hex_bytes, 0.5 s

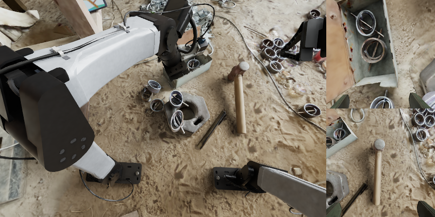R 309 235 228, 2 87 49, 100 -1 -2, 92. L 33 407 341, 24 90 36, 36 26 -90, 74. Camera 542, -4 92 39, 100 4 0

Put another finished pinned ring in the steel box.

80080080080080080000071F8787BD7BD757388311
